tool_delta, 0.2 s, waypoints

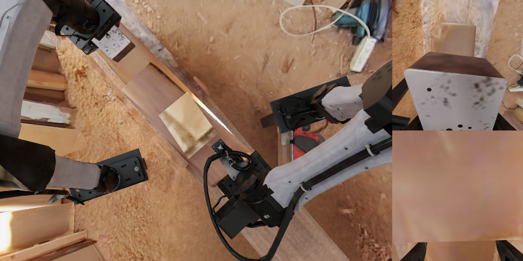R 84 681 -75, -11 98 14, 76 -1 65, 83. L -234 553 251, 2 99 13, 70 -11 70, 62. Camera 717, -4 100 5, 100 4 0

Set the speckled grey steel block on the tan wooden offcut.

R550510516495508499499 L502502499498501500459
